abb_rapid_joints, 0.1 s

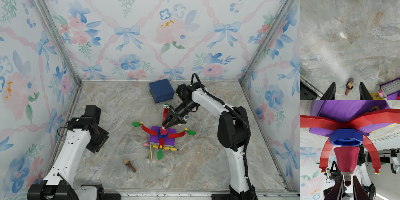R joints 25 128 111 -82 -57 80, 309 -2 140, -44 72 -54, -86 -51 2, 16. L joints -1 68 56 -67 0 -60, 218 300 124, 16 -1 -99, 85 -51 14, 38. Camera -119 70 881, 62 0 -78, 0 -100 0
T_ROB_R: MoveAbsJ [25.2,127.8,110.5,-81.8,-56.7,79.6], vmax, fine, tool0;
T_ROB_R: g_MoveTo 16.2;
T_ROB_L: MoveAbsJ [-0.9,68.1,55.9,-67.4,0.3,-59.7], vmax, fine, tool0;
T_ROB_L: g_MoveTo 37.6;

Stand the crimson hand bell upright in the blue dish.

T_ROB_R: MoveAbsJ [25.7,127.5,108.6,-79.4,-56.8,80.4], vmax, fine, tool0;
T_ROB_R: g_MoveTo 0.7;
T_ROB_L: g_MoveTo 37.9;
